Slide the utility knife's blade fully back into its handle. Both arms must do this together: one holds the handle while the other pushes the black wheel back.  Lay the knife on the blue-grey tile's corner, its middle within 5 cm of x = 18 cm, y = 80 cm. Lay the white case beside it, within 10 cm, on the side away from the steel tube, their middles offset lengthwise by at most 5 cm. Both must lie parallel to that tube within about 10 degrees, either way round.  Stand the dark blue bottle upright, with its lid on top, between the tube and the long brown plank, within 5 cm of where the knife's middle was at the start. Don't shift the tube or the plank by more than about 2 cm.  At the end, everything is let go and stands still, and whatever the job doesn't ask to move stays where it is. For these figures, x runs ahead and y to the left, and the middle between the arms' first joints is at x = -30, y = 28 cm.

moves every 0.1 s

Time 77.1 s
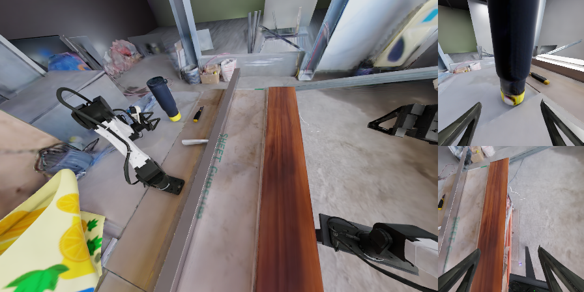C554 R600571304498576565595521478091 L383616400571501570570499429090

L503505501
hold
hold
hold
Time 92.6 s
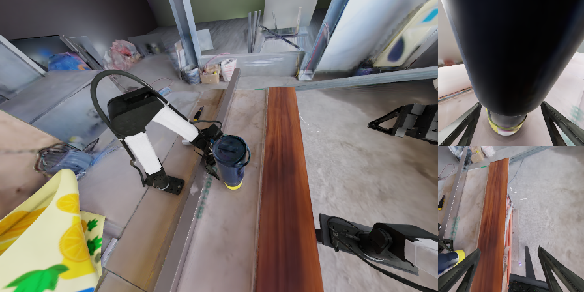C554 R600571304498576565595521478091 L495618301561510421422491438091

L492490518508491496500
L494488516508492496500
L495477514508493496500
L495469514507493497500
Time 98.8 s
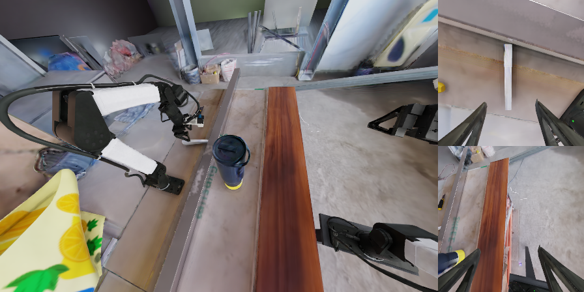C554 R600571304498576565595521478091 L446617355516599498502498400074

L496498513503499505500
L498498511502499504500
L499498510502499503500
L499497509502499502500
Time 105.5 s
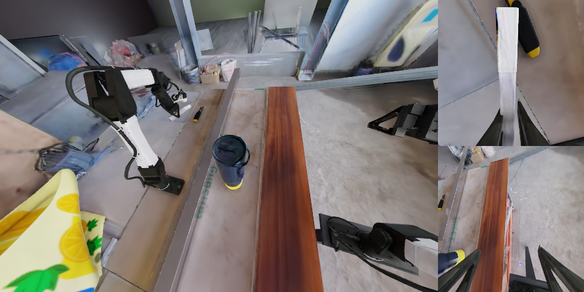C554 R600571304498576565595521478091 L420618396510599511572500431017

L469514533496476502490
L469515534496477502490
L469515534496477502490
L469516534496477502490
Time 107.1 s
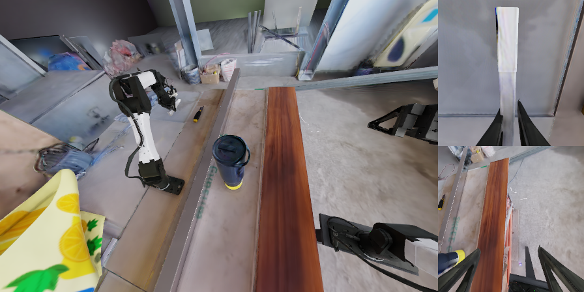C554 R600571304498576565595521478091 L402629424505599516596499474017

L492530491494498502490
L492531491494498502490
L492531490493498502490
L492530490493498502490
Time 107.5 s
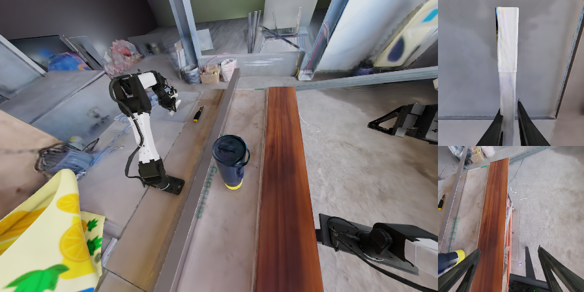C554 R600571304498576565595521478091 L402630424505599516596499474017

L492530490493498502490
L492531490493498502490
L492531490493498502490
L492530490493498502490
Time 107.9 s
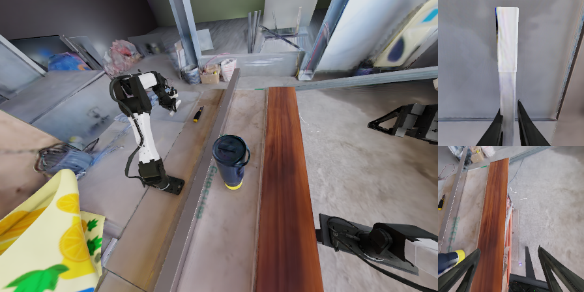C554 R600571304498576565595521478091 L402631425505599516596499474017

L492529490493498502522
L492528490494498502522
L492528490494498502517
L493528488493498502500
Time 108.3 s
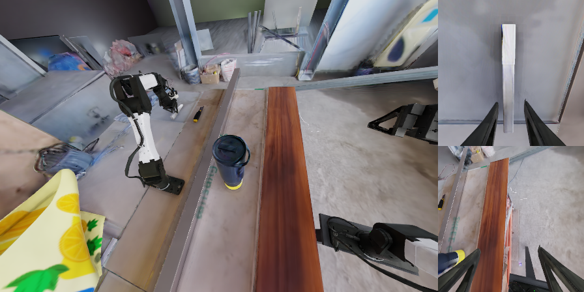C554 R600571304498576565595521478091 L402634424505599515597499474037

L493522490494498502500
L495515494496498502500
L497494498
L499477500
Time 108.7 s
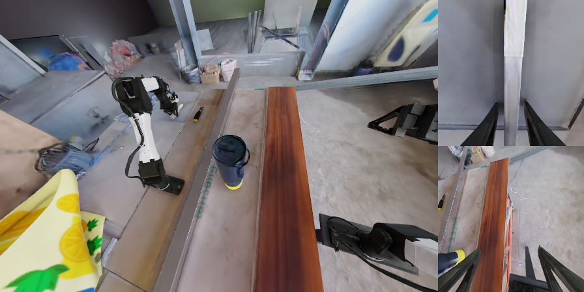C554 R600571304498576565595521478091 L400638421503600508597499476037

L500453503
L499434509504500500500
L499446512506501500500
L499470512507501501500
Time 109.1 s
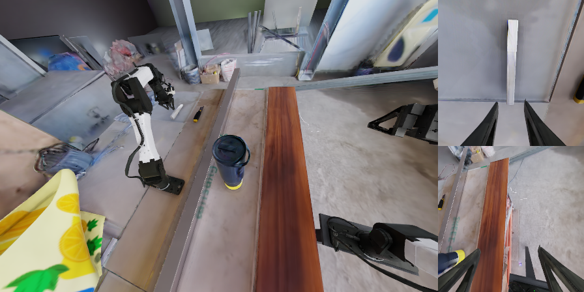C554 R600571304498576565595521478091 L400623421503600509597499476037

L500491505
L501494502
L501494502
L501494502
L501494502
L501494502
L501494502
L501494502
L501495501
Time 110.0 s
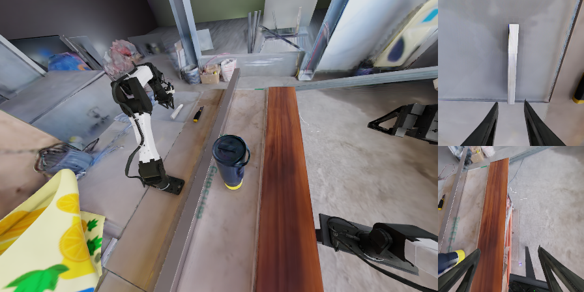C554 R600571304498576565595521478091 L400622422503599510597500476037

L501496501
L501497500
L501497500
L501497500
L501497500
L501497500
L501497500
L501497500
L500497500
L500497500
L500497500
L500497500
L500498500
L500498500
hold
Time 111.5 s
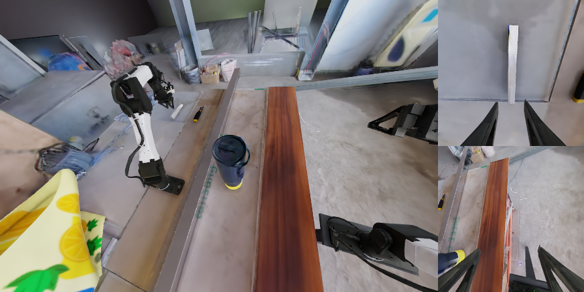C554 R600571304498576565595521478091 L400621422503599511597500475037

hold
hold
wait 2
L506500498
L513499497499500499500
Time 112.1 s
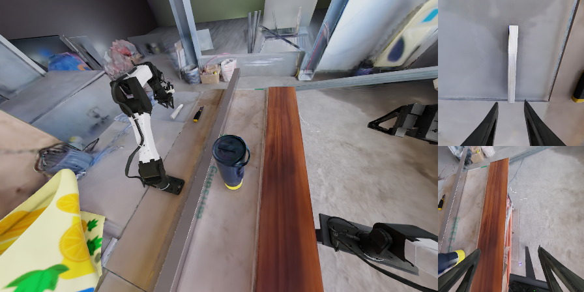C554 R600571304498576565595521478091 L400621422503599511597500475037

L519497495
L525497493
L534497490497498500526
L539496490497497500526
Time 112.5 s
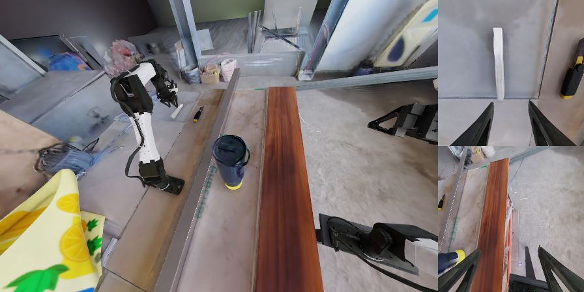C554 R600571304498576565595521478091 L407618421503599511596500473051

L542496489497497500512
L542496486497497500500
L540496486497496500500
L539496486496496500500
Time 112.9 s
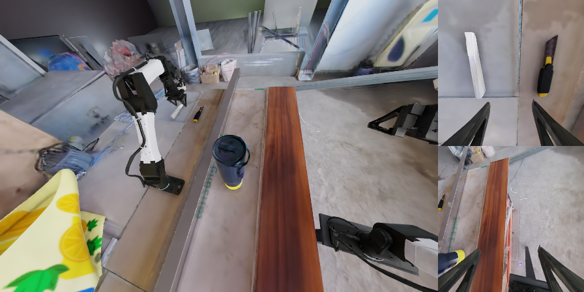C554 R600571304498576565595521478091 L424615417503600509596500472063

L538497486496496500500
L535498489497496501500
L530497492499496501500
L524496494500496501500
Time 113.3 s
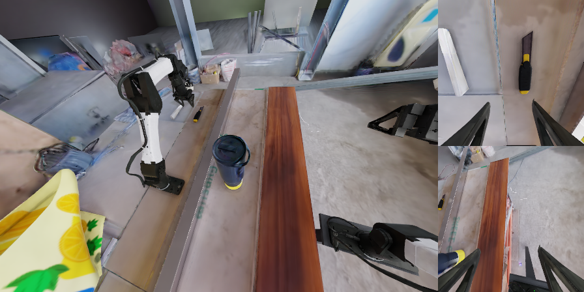C554 R600571304498576565595521478091 L435615413502600506596499472063

L517495496500496501500
L512500497500497501500
L510503499
L508505499
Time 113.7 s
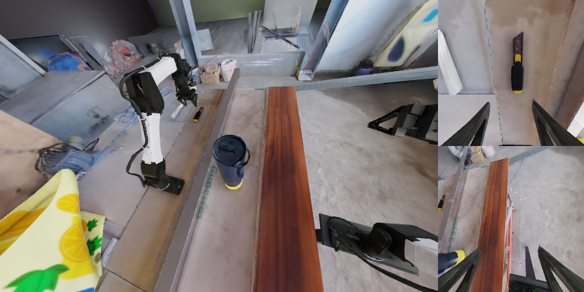C554 R600571304498576565595521478091 L440614412502600506596500472063

L508507498
L507509496
L507510496
L507509496
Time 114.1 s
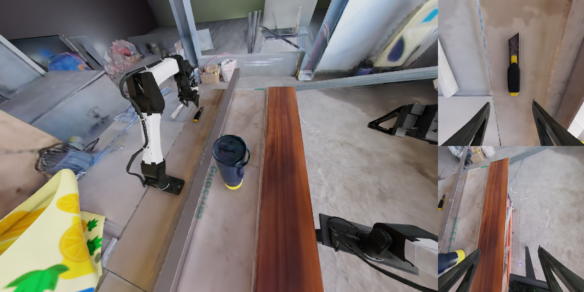C554 R600571304498576565595521478091 L442616412502600507596500472063

L505507497
L503505498
L501504498
L501503499
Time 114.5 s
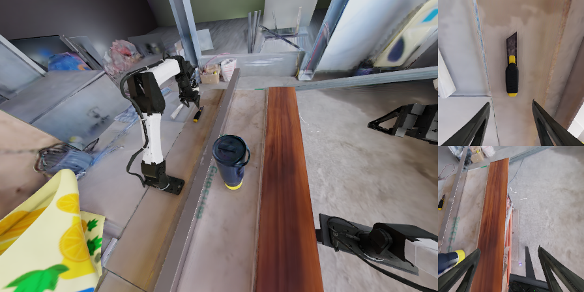C554 R600571304498576565595521478091 L443617411502600506596500473063

L500503499
L500503499
L501503499
L501503499
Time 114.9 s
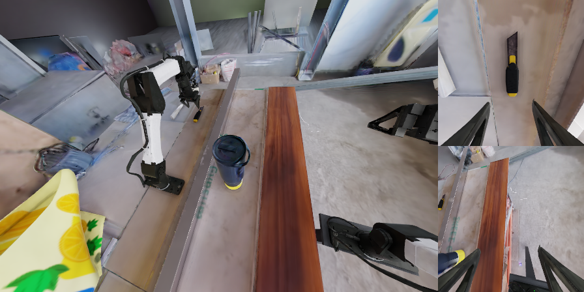C554 R600571304498576565595521478091 L443617411501600506597500474063

L500503499
L500502499
hold
hold
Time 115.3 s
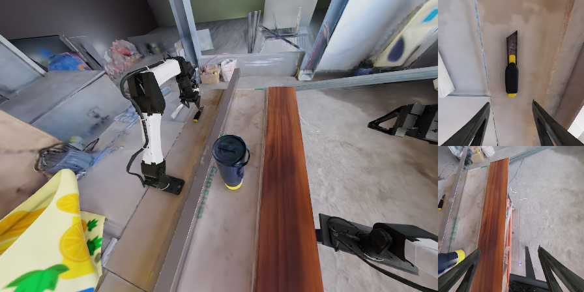C554 R600571304498576565595521478091 L443617411501600506597501474063

hold
L500513500
L501527500
L500536498
L500538496
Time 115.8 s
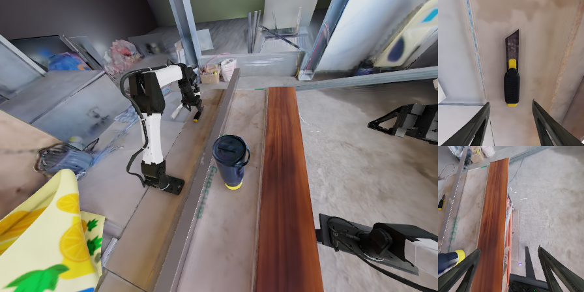C554 R600571304498576565595521478091 L444624412501600507597501474063

L500533497
L500530496
L500526496497500500500
L500524496496500500500
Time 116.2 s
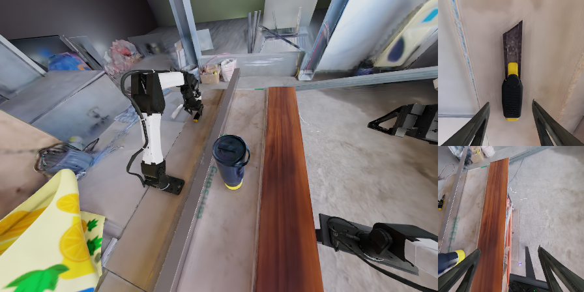C554 R600571304498576565595521478091 L444632412502600508597501474063

L500519497497500501500
L500517497496500501500
L500516496496500501500
L500516496496500501500
L499515496496500501500
L499514496496501501500
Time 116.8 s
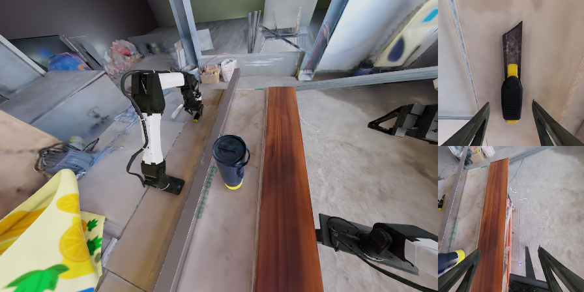C554 R600571304498576565595521478091 L444633412502600509597501474063

L499514496496500501460
L500512497497500500460
L500509497497500500460
L500509497497501500468
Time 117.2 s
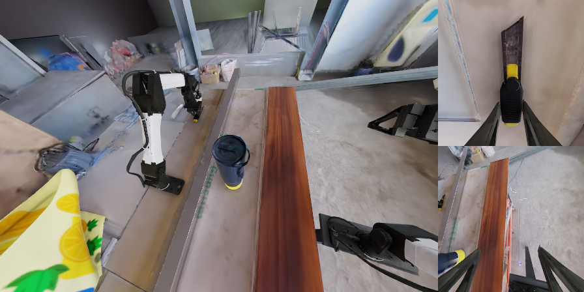C554 R600571304498576565595521478091 L444634411502600508597501474032

L500509497497501500468
L500509498497500500468
L499498498
L499486499
L499464499
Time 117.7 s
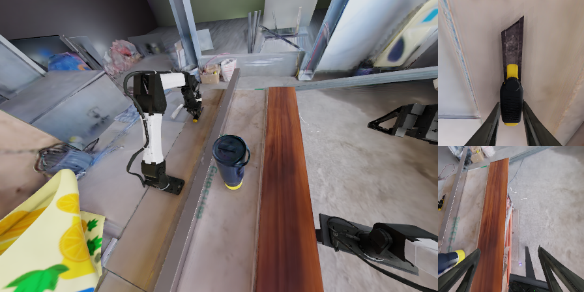C554 R600571304498576565595521478091 L443633409500600502597501474032

L500443503
L503448512507500498490
L503464516510500498490
L501480509506500499490
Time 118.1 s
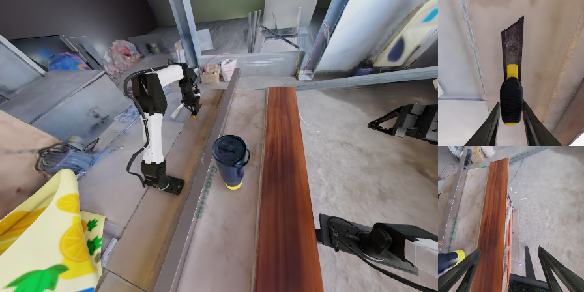C554 R600571304498576565595521478091 L443625409500600501597501474032

L501481507506500499490
L502481508506500498490
L502482507505500498490
L501482506505500498490
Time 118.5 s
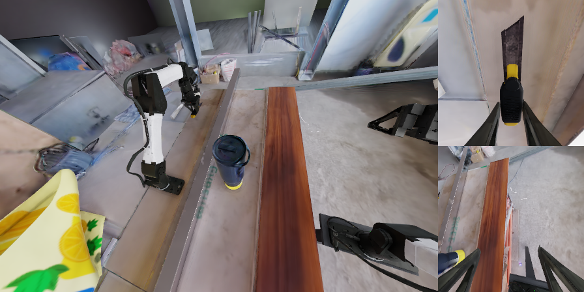C554 R600571304498576565595521478091 L443623410500600502597501474032

L501485505504500499490
L500488502503500499490
L500488502503500499490
L500490501
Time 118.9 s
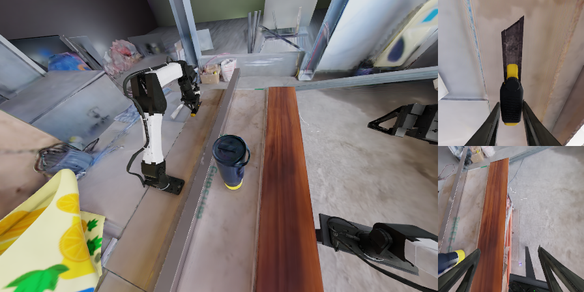C554 R600571304498576565595521478091 L444621411501600504597501474032

L500492500
L500496500
hold
hold
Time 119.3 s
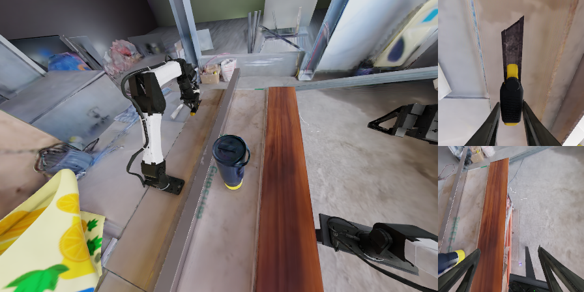C554 R600571304498576565595521478091 L444620411501600505597501474032

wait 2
L487502503
L473503506
L460504509500499500490
L452505511
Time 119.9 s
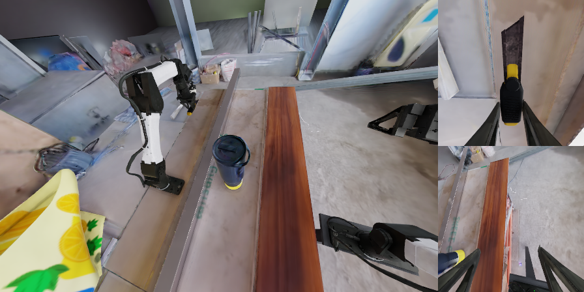C554 R600571304498576565595521478091 L436620413501600505597501476032

L453506511
L459514510500501500490
L462522511
L466528509
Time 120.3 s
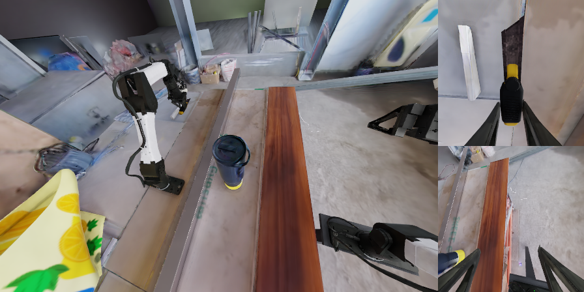C554 R600571304498576565595521478091 L422619418500599510597502478032

L478540501495501500490
L489553496493501499490
L498552492492501499490
L499546490491501499490
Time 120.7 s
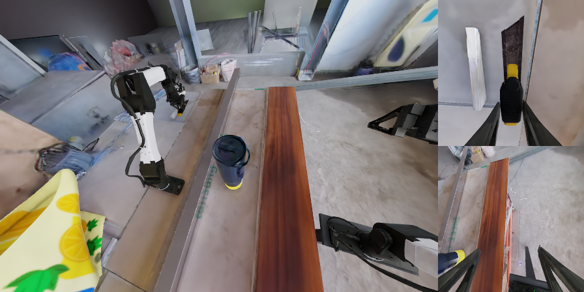C554 R600571304498576565595521478091 L418625419500599512597502477032

L499538491492501499490
L499534492493501499490
L499535491492501499490
L499534491492500499490
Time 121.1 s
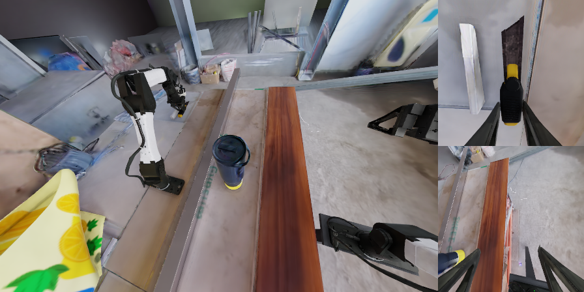C554 R600571304498576565595521478091 L419627419501599512597502477032

L499534492493500499490
L498536492492500500490
L499536491492500500490
L498535491492500500490
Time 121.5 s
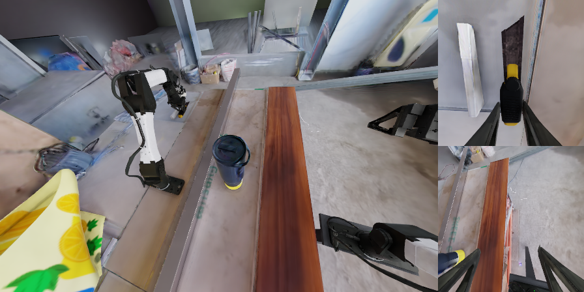C554 R600571304498576565595521478091 L419628419501599512597502477032

L498535491492500500490
L498536491492500500490
L498536491492500500490
L498534490492500500490
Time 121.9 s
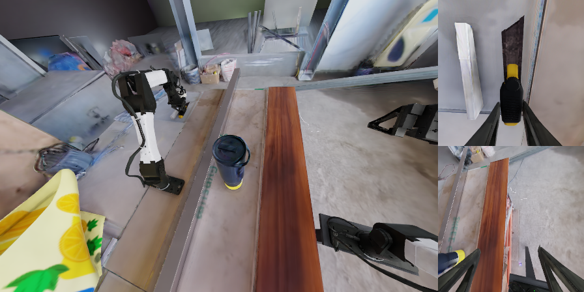C554 R600571304498576565595521478091 L419629419501599512597502477032

L498533490492500500519
L499532491492500500519
L499527492493500499516
L499517494496500499500
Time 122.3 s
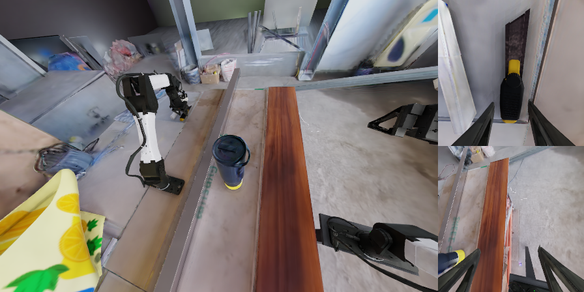C554 R600571304498576565595521478091 L418636417501600506597501476050

L499507497
hold
L499487500
L499475501
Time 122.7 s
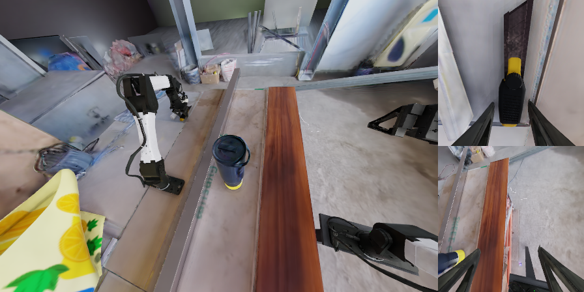C554 R600571304498576565595521478091 L418637416501600503597500476050

L500452503
L500433510505500500500
L500446513506500500500
L500467512507500500500
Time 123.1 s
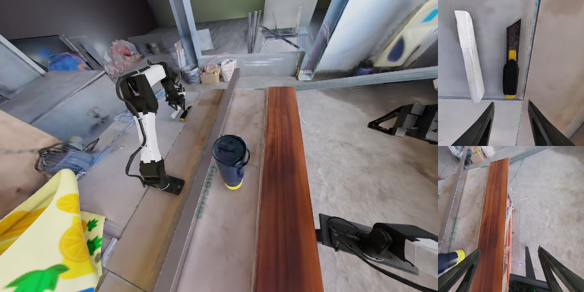C554 R600571304498576565595521478091 L418623416501600503597500476050

L500486506504500500500
L500491502
L500491502
L500491502
L500491503
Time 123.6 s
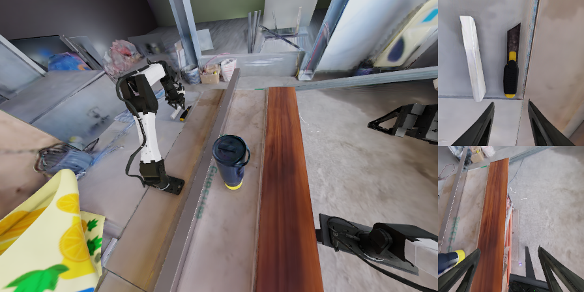C554 R600571304498576565595521478091 L418622417501600504597500476050

L500492503
L499493502
L500494502
L500496500
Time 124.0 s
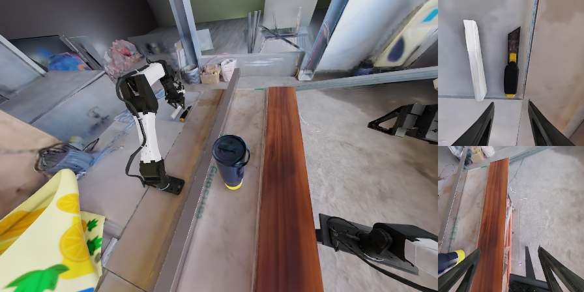C554 R600571304498576565595521478091 L418621418501600505597500476050

L500496501
L500497500
L500496500
L500497500
L500497500
L500497500
L500497500
L500497500
L499497500
L500498500
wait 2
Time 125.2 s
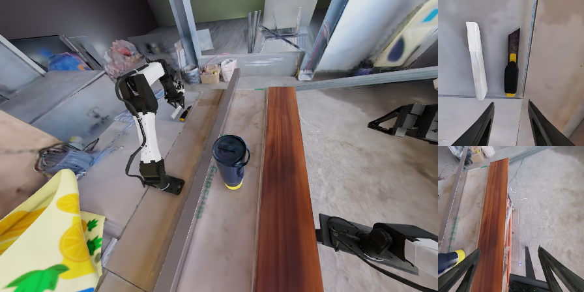C554 R600571304498576565595521478091 L418620418501600506597500476050

hold
hold
hold
hold
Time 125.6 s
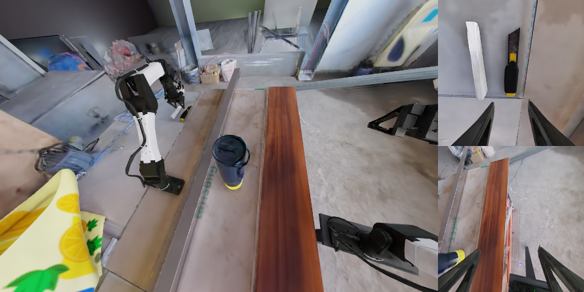C554 R600571304498576565595521478091 L418620418501600506597500476050

hold
hold
hold
hold
